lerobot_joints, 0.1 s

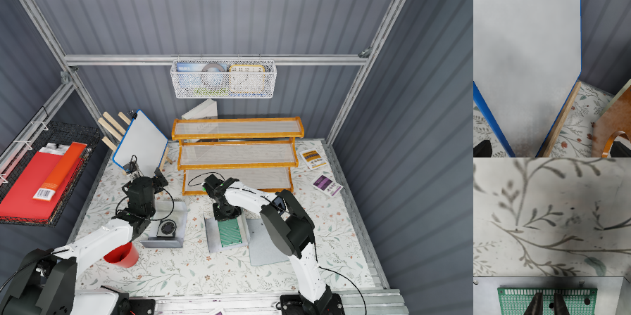R joints 43 123 88 -51 4 31, 317 -29 19, 10 1 -99, 19 -98 1, 10. L joints -18 80 38 23 -34 -24, 407 269 191, 92 29 -28, 35 -91 21, 92. Camera -79 -46 880, 63 -3 -77, -3 -100 1
{"right_j1.pos": 42.6, "right_j2.pos": 122.7, "right_j3.pos": 88.2, "right_j4.pos": -50.7, "right_j5.pos": 3.7, "right_j6.pos": 31.1, "right_grip.pos": 11, "left_j1.pos": -18.1, "left_j2.pos": 80.3, "left_j3.pos": 37.7, "left_j4.pos": 22.8, "left_j5.pos": -33.9, "left_j6.pos": -24.0, "left_grip.pos": 100}

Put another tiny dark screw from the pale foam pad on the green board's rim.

{"right_j1.pos": 42.5, "right_j2.pos": 121.3, "right_j3.pos": 88.8, "right_j4.pos": -52.8, "right_j5.pos": 3.4, "right_j6.pos": 31.0, "right_grip.pos": 11, "left_j1.pos": -18.1, "left_j2.pos": 80.3, "left_j3.pos": 37.7, "left_j4.pos": 22.8, "left_j5.pos": -33.9, "left_j6.pos": -24.0, "left_grip.pos": 100}
